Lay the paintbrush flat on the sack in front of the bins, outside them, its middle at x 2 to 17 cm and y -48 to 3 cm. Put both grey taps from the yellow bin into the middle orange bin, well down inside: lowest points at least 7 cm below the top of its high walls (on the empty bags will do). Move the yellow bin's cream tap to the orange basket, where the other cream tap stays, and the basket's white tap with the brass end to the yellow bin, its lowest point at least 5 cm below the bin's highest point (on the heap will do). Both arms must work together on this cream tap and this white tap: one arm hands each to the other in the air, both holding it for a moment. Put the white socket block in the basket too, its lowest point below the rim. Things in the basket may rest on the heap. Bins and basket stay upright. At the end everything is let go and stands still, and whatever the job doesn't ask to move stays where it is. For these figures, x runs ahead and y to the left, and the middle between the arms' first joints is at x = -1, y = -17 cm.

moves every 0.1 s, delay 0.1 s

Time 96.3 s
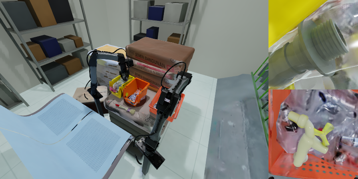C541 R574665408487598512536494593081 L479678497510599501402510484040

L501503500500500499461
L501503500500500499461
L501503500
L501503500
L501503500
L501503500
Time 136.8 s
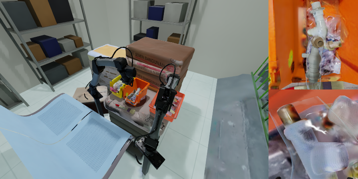C541 R575682432504598519588488545067 L491657450527593524581492441044

R501508504500500500460 L501500503
R500508503500500500460 L501500503
R500508502499500500460 L501500503
R500508502499500500460 L501500503
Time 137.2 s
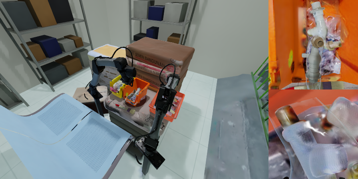C541 R575682432504598519588488545051 L491657450527593524581492441044

R500508502499500500460 L501500502
R500508502
R500508502
R500508502
R500508502
R500508502
R500508501
R500508501
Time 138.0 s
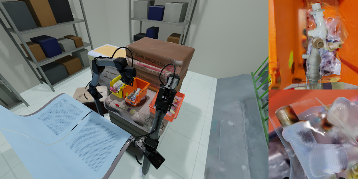C541 R575683432504598519588488545051 L492657450527593525580492441044

R500507501
R500507501
R500507501
R500507501
R500508501
R500507501
R501496500
R501486500
R503467499500500500490
R505448499503500498490
R506431496505500497490
R505425491505500497490
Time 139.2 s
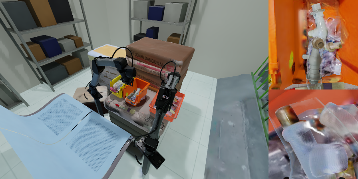C541 R576675434504598520588487545051 L492657450527593525580493441044

R503448488
R500475486
R499496484495499503490
R501499489496499502490
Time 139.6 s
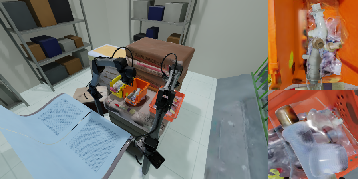C541 R576660434507597525588482544051 L492657450527593525580493441044

R503493493
R504489495
R504487496
R505487496
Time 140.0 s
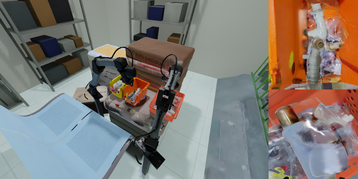C541 R575663433505598521588486545051 L492657450527593525580493441044

R505487496503500498490
R505487497503500499490
R505487496
R505487496503500499490
R505487496503500498490
R494483501508498504490 L501497504501505494508
R482479505514497509490 L501493507502511488508
R472473508520496513490 L501488511502516483500
R467464510525495514490 L507474510500519476500
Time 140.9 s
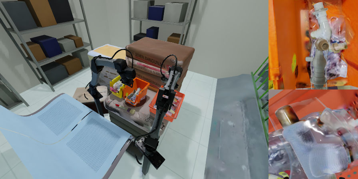C541 R572665433498597522588491546051 L490661452529592527577495436051

R465454515529495514490 L513468509499520472500
R465452518530496515490 L516471509500520472500
R465455520530496516490 L516475509501520473509
R465458520529496516490 L517475507501521473509
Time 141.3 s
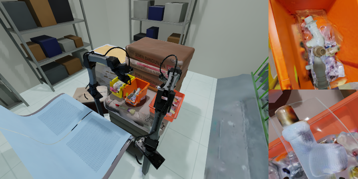C541 R562661435482590539588497547051 L489657456550585519561482423054

R463458520529495516490 L516473506501521473505
R462454521531494516490 L516470504500522472500
R461451521532494517490 L515469502499523472500
R462449521532494517490 L514469501499524472500
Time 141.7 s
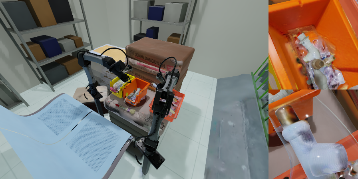C541 R550659440464575555587504550051 L490654462569572510540474412060

R462447521532494516490 L513467500499525472508
R463446521533494516490 L512466498500526472508
R463445519533494516490 L511464497500526471505
R464443519533494516490 L509464496500527470500
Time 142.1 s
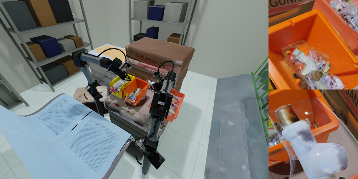C541 R539656444452558566584509553051 L492652466580560498521470407068

R465440519534495516490 L508463495501527470500
R466438518535495516490 L506462495501527469500
R467436516535495516490 L505460494501528469508
R468433516536495515490 L502460494502528468508
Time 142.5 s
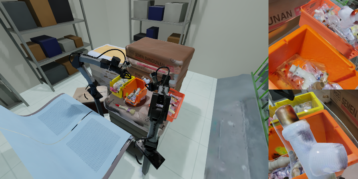C541 R526654449441532574580515557051 L494650471588543481495468405072

R468431514537495515490 L500458493502529468505
R468432513537495515490 L497458492503529467500
R473445514531496512490 L496459492504529467500
R479457514526498510490 L495464492504529468500
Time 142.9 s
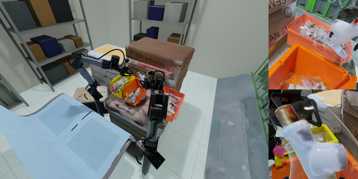C541 R516646454435507575575514564051 L496644475590526466474471408077

R486468514520501506490 L494468493505529470507
R490476514517503503490 L491468493505529470507
R497477511514504501490 L489471490505524475500
R503475507512505500490 L486471490506523474500
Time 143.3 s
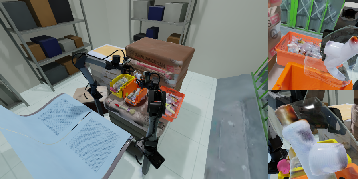C541 R508645458431495572571513569051 L498640478586508449451479415083

R507472504511505499490 L485471492506524474500
R508470503511505499490 L489476493506522475500
R508472503511504499490 L491479491505521477500
R508472503511504499490 L491478484505517480500
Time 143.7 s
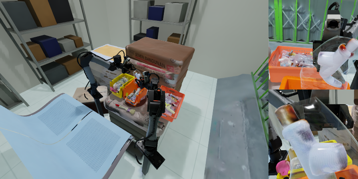C541 R507646458431494572571512569051 L499638479576495436436488424083

R508472503510504499490 L491476483506512483500
R507473503510504499490 L491479483506508486500
R507474503509504499490 L494484485505506489500
R508474503509504499490 L496490485504505492500
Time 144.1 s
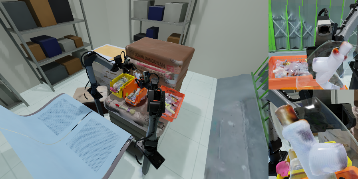C541 R507645458431493572571512569051 L500636477570489430429496430083

R508474503509504499490 L498493486503504493500
R508474503509504499490 L498493488503503493500
R508474503509504499490 L497492492503502493500
R508474503509504499490 L496490495503502493500
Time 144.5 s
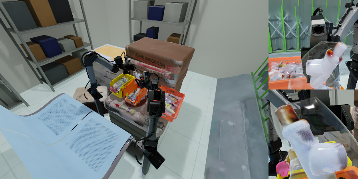C541 R507645458431493572572512569051 L500636474568489427427497432083

R507474503509504499490 L496489496503502493500
R505477502508503499490 L496489496503502493500
R503482500506502499490 L495490496503502493500
R502487499504501499490 L495491496503502493500
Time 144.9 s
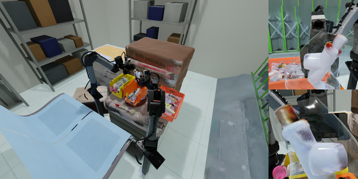C541 R508642459433490573573509568051 L500636473568489427427497432083

R502488499504501499490 L495491496503502494500
R502487499504501499490 L495491496503502494500
R502488499504501499490 L495491496503502494500
R502488499504501499490 L495491496503502494500
R502488499504501499490 L495491496503502494500
R502488499504501499490 L495491496502502494500
R502488499504501499490 L495491496502502494500
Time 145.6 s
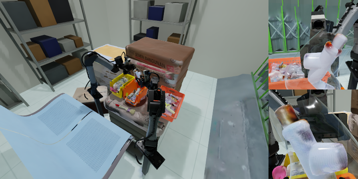C541 R508642459433490573573508568051 L500636473568489427427498432083

R501488499504501499490 L495491496502502494500
R501490499503501500490 L495491496502502494500
R501492498 L495491496502502494500
R501493498 L495492496502502495500
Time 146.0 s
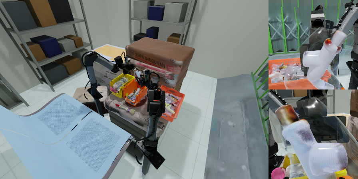C541 R508641460433489574573507568051 L500635473568488427427500432083

R501494498 L495494496502502496500
R500495498 L496494496502502497500
R500495498 L496494496501502497500
R501495498 L496494496501502497500
R500495498 L496494496501502497500
R500495498 L496494496502502497500
R500495498 L496494496502502497500
R500495498 L496494496501502497500
R500495498 L496495496501502497500
R500496498 L496495496501502497500
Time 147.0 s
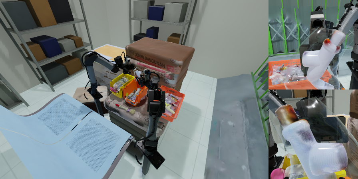C541 R508640459433488574573506568051 L500635473567488427427500432083

R500498499 L496495497501501498500
L496496497
L496496497
L496496497
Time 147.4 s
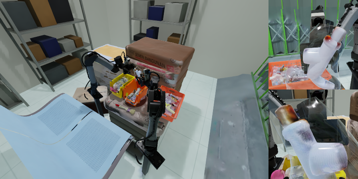C541 R508639459433488574574506568051 L500635473567487427427501432083

L496496497
L496496497
L496496497
L496497498
L496496498
L497497498
L498499499
L498500499
L498500499
L506494489500504499500
L512490481500506499500
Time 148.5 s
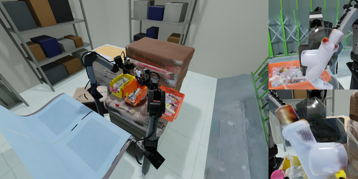C541 R508639459433488574574506568051 L500634472567487427426502433083

L513490482500506499500
L516497485500504501500
L517505489499501503500
L517506491499501503500
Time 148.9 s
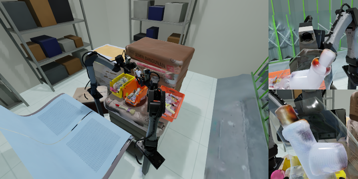C541 R508639459433488574574506568051 L503629465561485422422505438083

L516506492
L515505495
L514505495
L513505496
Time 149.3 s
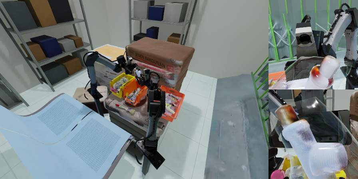C541 R508639459433488574574506568051 L505629462560486421421504439083

L513506497
L513507497500497502500
L513508496
L512507498
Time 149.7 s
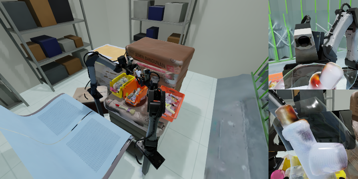C541 R508639459433488574574506568051 L507629460560486421421504439083

L511507501
L509507503
L508507503
L507506503
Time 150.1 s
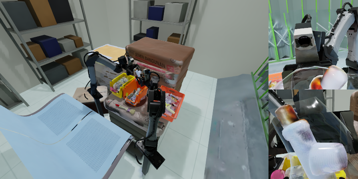C541 R508639459433488574574506568051 L508629459561486422421504438083

L507506503
L507506502
L507506502
L507506503
L507506502
L507506502
L507506502
L507506502
L507506502
L505505502
L503503502
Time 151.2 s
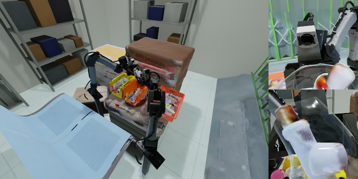C541 R508639459433488574574506568051 L509630459561487422422503438083

hold
hold
hold
L500499501500500499460
L500499501500500499460
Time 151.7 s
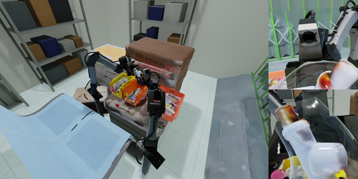C541 R508639459433488574574506568051 L509631459562487422422503438074

L500499501500500499460
L500499501500500499460
L500499501500500499460
L500499501500500499460
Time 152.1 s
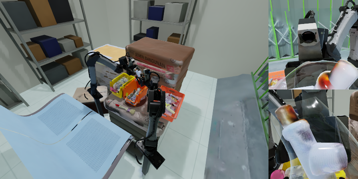C541 R508639459434488574574506567051 L509631459561487422422503438058

hold
hold
hold
hold
R500500500500500500540
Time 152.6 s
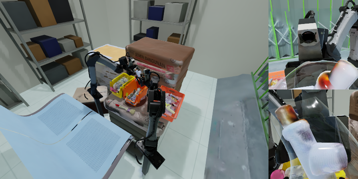C541 R509639459434488574574506567051 L509631459561487422422503438058

R500500500500500500540
R500500500500500500534
L499497499
L498496499
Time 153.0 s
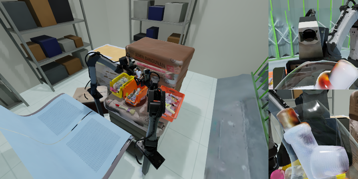C541 R509639459434488574574506567091 L510631459561487422422502438058

L498496499
L499496500
L499496500
L499496500
L499496500
R510502489 L498496500
R520504478 L499496500
R528506467499501500500 L499496500
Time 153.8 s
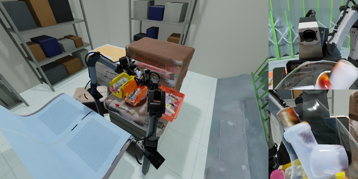C541 R510640458434488574574506567092 L510631459561487422422502438058

R521500472 L499497500
R515494472498501499500 L489500511500500500490
R514495473495502500500 L480502523500499501490
R517500470491504500500 L472505530
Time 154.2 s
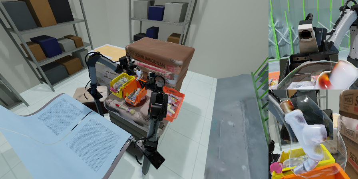C541 R519640450438489578577507563092 L509631460562487422422503438058

R524503469487509500500 L469507526501496508490
R527508468482513501500 L470505515503494512490
R519512476484510501500 L476503504503496511490
R521515477482512501500 L481510502503493515490
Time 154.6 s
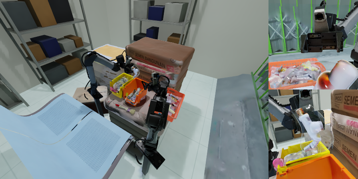C541 R525636440446495584583511555092 L503632470567491427426500432058

R525521477478514502500 L485524506502490521490
R522522481480512503500 L489527506501491521490
R523519476480513502500 L487527508502489522490
R525519474479514502500 L485528510503487524490
